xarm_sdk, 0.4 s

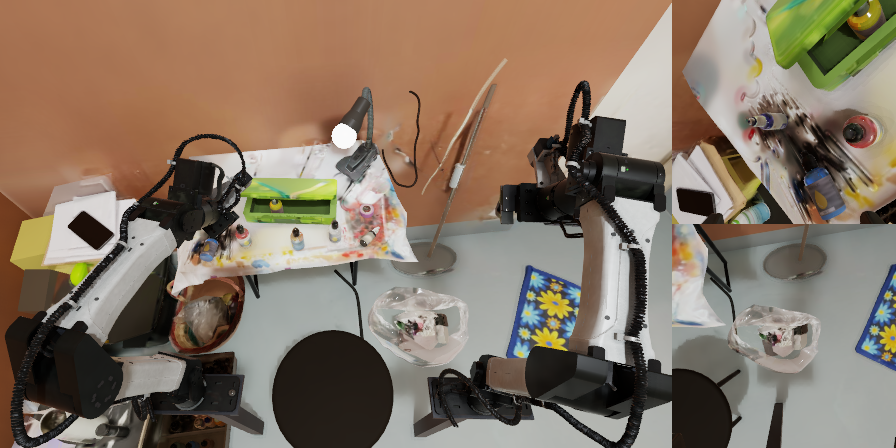R 274 -361 312, 47 -1 -88, -4 -100 -1, 94. L 356 271 215, 67 8 -74, -51 -68 -53, 60. Camera -136 -17 855, 57 2 -82, 2 -100 -2
right.set_servo_cartesian([274.3, -361.2, 312.3, -179.5, -28.3, -2.3])
right.set_gripper_position(850)
left.set_servo_cartesian([355.7, 270.7, 214.6, -144.1, -24.2, -53.4])
left.set_gripper_position(540)

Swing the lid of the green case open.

left.set_servo_cartesian([404.7, 241.1, 189.1, -126.8, -14.7, -73.9])
left.set_gripper_position(431)
